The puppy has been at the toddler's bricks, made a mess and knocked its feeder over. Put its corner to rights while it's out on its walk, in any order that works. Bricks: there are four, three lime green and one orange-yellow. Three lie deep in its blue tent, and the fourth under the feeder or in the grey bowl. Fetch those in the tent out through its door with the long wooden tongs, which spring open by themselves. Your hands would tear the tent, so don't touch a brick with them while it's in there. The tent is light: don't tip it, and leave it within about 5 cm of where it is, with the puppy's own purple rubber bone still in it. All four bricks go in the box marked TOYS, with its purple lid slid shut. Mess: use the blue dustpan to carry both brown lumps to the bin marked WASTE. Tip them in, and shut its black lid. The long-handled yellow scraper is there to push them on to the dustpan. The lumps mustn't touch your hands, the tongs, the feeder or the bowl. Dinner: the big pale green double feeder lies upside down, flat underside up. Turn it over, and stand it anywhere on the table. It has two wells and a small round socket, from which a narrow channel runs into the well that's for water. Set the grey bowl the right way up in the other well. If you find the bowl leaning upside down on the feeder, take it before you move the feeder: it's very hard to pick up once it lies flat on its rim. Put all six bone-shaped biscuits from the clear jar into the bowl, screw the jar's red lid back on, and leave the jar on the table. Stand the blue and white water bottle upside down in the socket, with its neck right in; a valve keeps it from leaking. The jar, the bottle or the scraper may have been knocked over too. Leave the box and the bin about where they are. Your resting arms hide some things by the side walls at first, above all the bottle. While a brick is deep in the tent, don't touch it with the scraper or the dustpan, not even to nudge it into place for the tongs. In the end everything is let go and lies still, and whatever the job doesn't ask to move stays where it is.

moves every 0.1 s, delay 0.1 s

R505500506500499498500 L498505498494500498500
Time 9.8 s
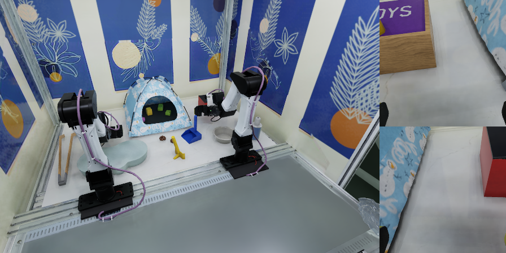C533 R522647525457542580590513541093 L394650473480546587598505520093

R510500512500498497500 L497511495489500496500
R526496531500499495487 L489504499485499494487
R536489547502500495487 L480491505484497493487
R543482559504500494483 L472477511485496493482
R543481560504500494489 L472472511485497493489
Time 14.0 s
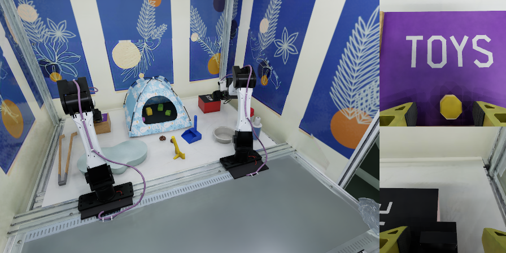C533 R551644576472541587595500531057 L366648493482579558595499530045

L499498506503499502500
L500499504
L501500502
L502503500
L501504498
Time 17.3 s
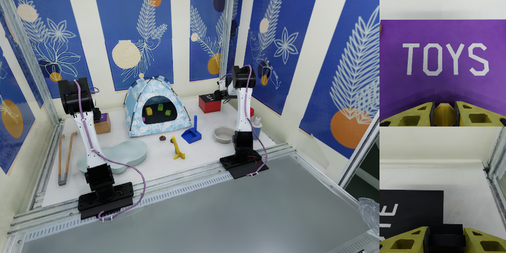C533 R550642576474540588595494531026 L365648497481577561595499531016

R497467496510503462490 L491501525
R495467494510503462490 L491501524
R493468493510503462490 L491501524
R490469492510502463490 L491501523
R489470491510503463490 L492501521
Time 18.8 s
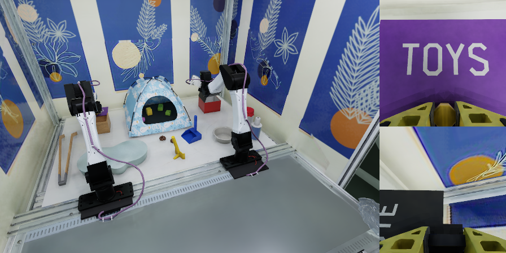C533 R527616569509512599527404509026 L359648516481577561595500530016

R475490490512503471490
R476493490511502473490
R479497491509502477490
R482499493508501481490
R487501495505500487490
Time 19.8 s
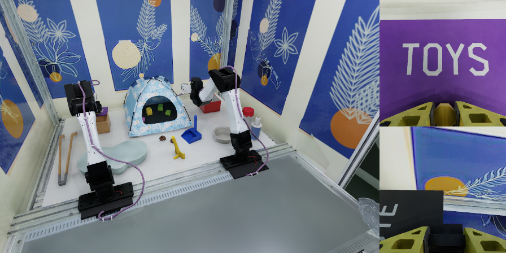C533 R514616565511495599487401496026 L359648516481578560595500531016

R496502499
R496502499
R497502499
R498501499
hold
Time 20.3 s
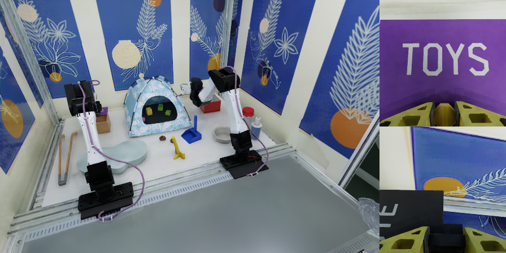C533 R514616565511494599485401496026 L359648516481578560595500531016

hold
hold
R500501500500500500530 L500499500501500500530
R500501500500500500530 L500500500501500500530
R500501500500500501521 L500500501501500500522
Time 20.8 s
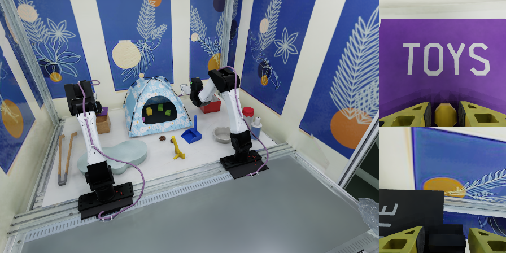C533 R514616564511494599484401496044 L359648516480578560595500531033

L502500501
L502500501
L502500501
L502500501
hold
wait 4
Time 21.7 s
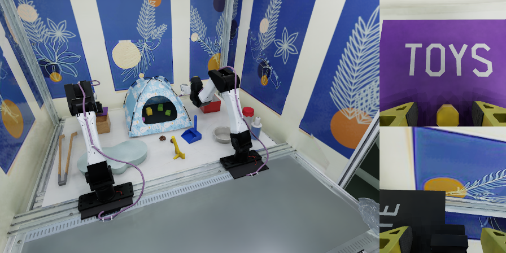C533 R514617564511494599484401496054 L358648516479577560595501532044

hold
R501498493501501501500 L504494493
R503498486 L506488487499501499500
R503502472499500502500 L514476475
R503501462498499503500 L522463467
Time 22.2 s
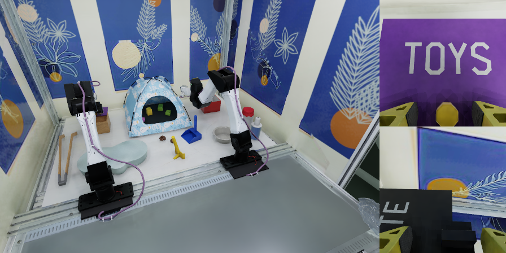C533 R513619562510495599484401497055 L359648515480577560595500532044

R507501457490496508500 L539459458499503498500
R512506459483493512500 L551458454500504498500
R515502462479491517500 L565468451499506497500
R512498463477488522500 L570478451497507496500
R509501462474485523500 L569485451496506495500
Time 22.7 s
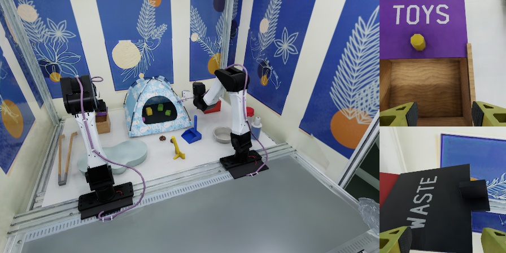C533 R515623546502511599495401511055 L376637497484578560596499528044

R509508459471484523500 L566487449495504495500
R510513456470484522500 L565489447495503495500
R508516452469483522500 L564489446495503496500
R506516449469482522500 L562491446494502497500
R504515448469482523500 L560494446494501497500
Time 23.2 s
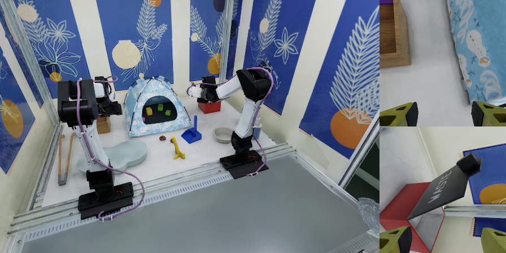C533 R519621531478535591519410539055 L405631479495580560598493517044

R502513445469481523500 L559497446493499498505
R500512443469481523500 L557499445493499498505
R499512440469481523495 L556499447493498499500
R497511438469481523495 L553500448493497499500
R496511436470481523500 L553502449494497499500
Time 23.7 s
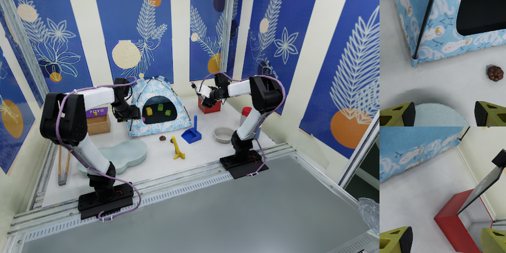C533 R522624516451551571532435569053 L434627461505581559599488508049

R495510435470481524500 L552503451494496499500
R494510434471481524500 L552504453495496500500
R493508434471481524500 L552503456496497500500
R493507437473483523500 L550503460497497500500
R493505440475485522500 L548502465497498501500
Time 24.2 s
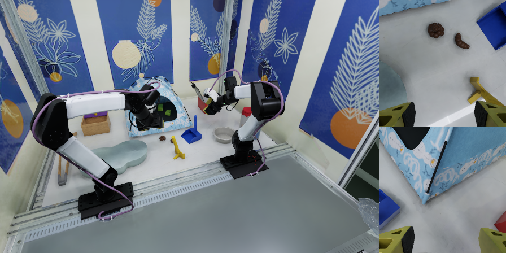C533 R522629498428554543531470590051 L464628441516583554598482498049

R494504448479487519500 L541500474498498502500
R495502455483489516500 L535495481500499502500
R496499467489492512500 L520494490501498503500
R497498475492494509500 L511494495502499504500
R498496481495496507500 L501494500502498505500
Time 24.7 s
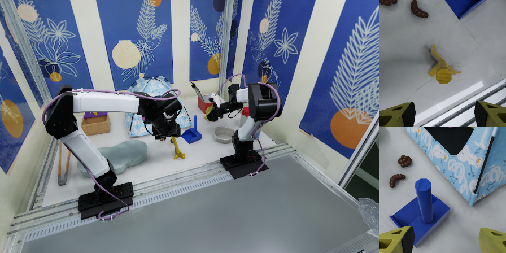C533 R521634486416549525526495596051 L482630429521585549598479493049

R499494485497497505500 L497494502502498505500
R500494487498497504500 L495493504502497505500
R500493488498497504500 L494494503502498505500
R500493488498497504500 L494494503502498505500
R500493488498497504500 L494494503502498505500
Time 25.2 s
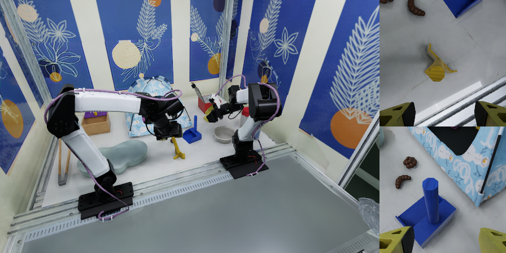C533 R521634484415548523525497597051 L483630429521585549598479494049

R500493490499498504500 L495495503502499505500
R499495492499498503500 L495498501501499504500
R499497495 L496501500500500503500
R500500497 L498501500
hold
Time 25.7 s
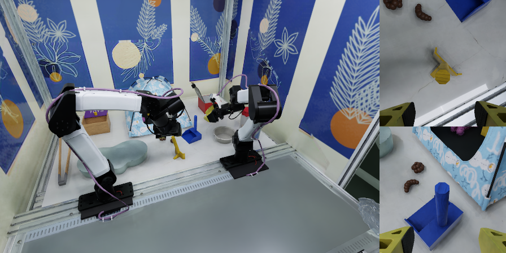C533 R521632481413545521523499597051 L482629430517584551598484495049

hold
hold
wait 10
R494500509502502500500 L505504505501502498500
R487501517504503500500 L509508510502504496500
R476506519504503500500 L510519517502504496500
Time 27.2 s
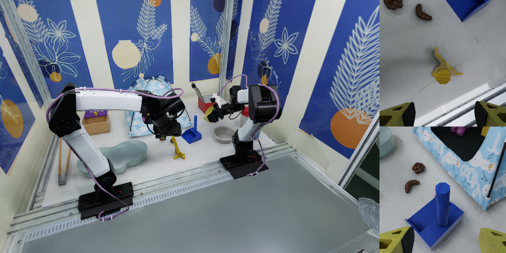C533 R520632482413544521523499597051 L483629430517584551598484493049

R467513516503502500500 L508531521501503497500
R469517511501502500500 L504538518500502500500
R473516510501503500500 L504535514499501500500
R482511508501503500500 L503524509499501499500
R487509505500502499500 L501518506499500499500
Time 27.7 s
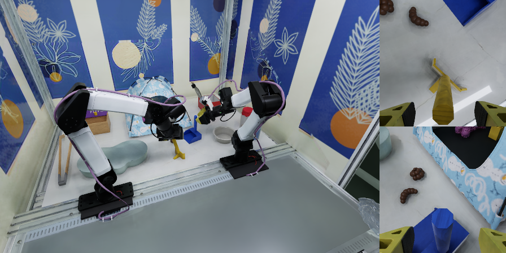C533 R509637484412544518520500598051 L484638436518584551598484491049

R493505504 L499513502
R496505503 L498512500
R498504503 L497512499
R498504502 L497512499
R498504502 L497512498
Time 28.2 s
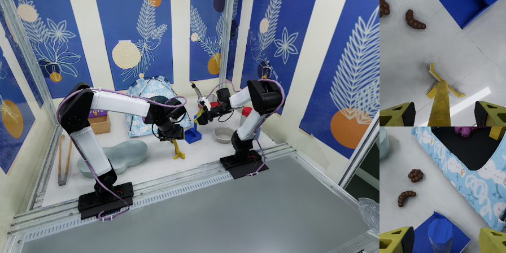C533 R508638484412544518520500598051 L485639438519584551598484491049

R498504502 L497512498
R499504501 L497509499
R499503500 L499505500
hold
hold
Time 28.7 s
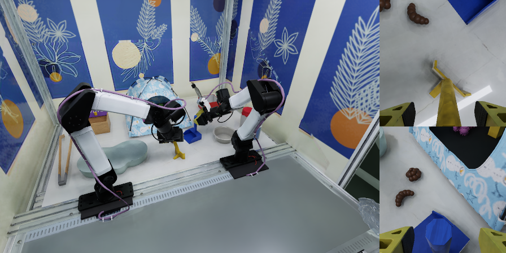C533 R507639485413545519522500598051 L484642437518585550598484492049

hold
hold
R500500499500499500460 L499500499500500500460
R500500499500499500460 L499500499500500500460
R500500499500499500468 L499500499500500500470
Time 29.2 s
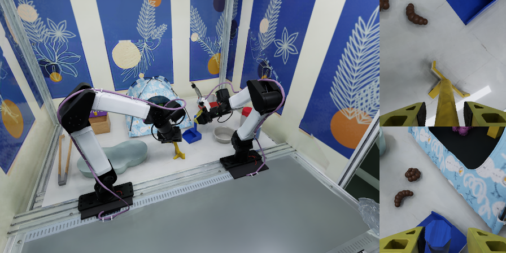C533 R507639485413545520522499598024 L484642437519584550598483491023

R500500500500499500485 L499499500500500500486
R500500499500499500485 L499499500500500500487
R500500499500500500485 L499499500500500500487
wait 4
R502497500498501499490 L498495497499502502490
R503493500495503498490 L497490495498503503490
R504484501495511497490 L491479500498510503490
R505474503496520496490 L486468506498516503490
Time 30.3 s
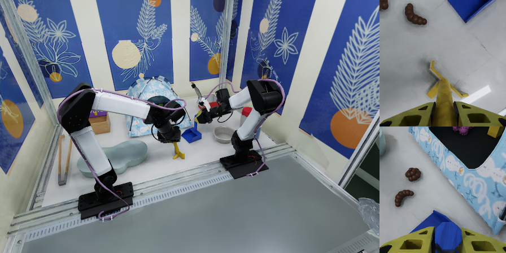C533 R507639485413546520523500597016 L484642437519585550598484490014

R503469502499527497490 L476460519499522501490
R502470504502532499490 L474455528502526498490
R503478504501533500490 L472459531503529498490
R506488504500534500490 L474466529503532498490
R509497505499534500490 L477472529503534498490
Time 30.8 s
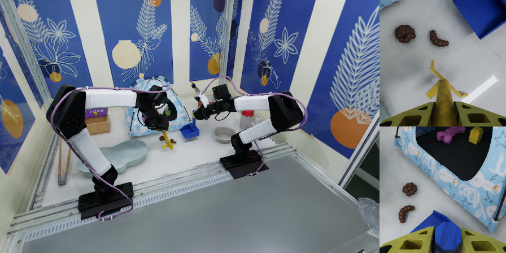C533 R504629480421547539543497590016 L470632449526586544595485474014

R510498506500534500490 L478477529503535497490
R510498507502534502490 L481488531502535498490
R509496508503534503490 L482497530502536498490
R507498506504531504490 L486506528501535498490
R504499506504528505490 L488510527502533498490
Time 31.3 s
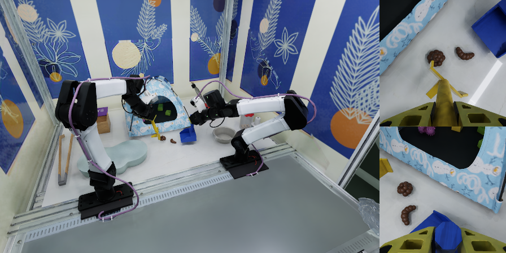C533 R502632473434550556563496577016 L454629465538585536583485446014

R502502506503522505490 L494513523501528497490
R500503507503516506490 L498514519501524497490
R500500509504512507490 L502509512500517496490
R498496510504508508490 L504504508499511496490
R500498509504507506490 L506497503499507496490
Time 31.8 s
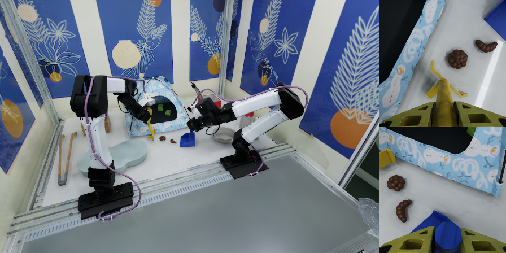C533 R501638471444552565573494568016 L448638474545586525567486427014

R501500508503506505490 L507494502499505496490
R503501507502505503490 L508493500499503496490
R504502506502505502490 L507494500498503495490
R505501505501505501490 L507494500498502495490
R505501505501504500490 L507494500498502496490
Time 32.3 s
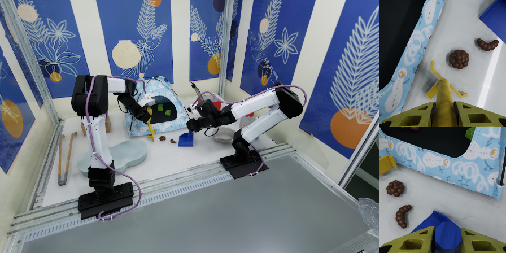C533 R500639472443549566574496567016 L448638475546585524565486425015

R505501505501504500490 L506495500498501497490
R505501505501504500490 L504497498498501498490
R505501505501504500490 L503499498
R505501505501504500490 L502501498
R504501505501504500490
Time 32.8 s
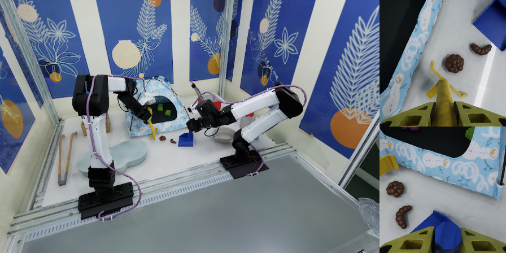C533 R500639472443549566574496567016 L449637475549584522563483424015

R504501504501504499490
R503501503501503499490
R503500502
R502500501
hold
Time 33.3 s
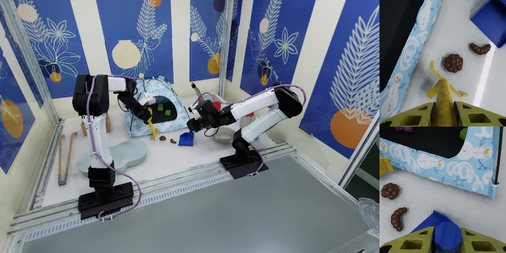C533 R501639473445548569577496564016 L449637475549584522563483424015

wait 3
R500502500 L502505501501500500490
R500504500 L505509502502500500490
R500504500 L514514500
R500504500 L523518499
R500503500 L532517497500499500490
R500503500 L534511499
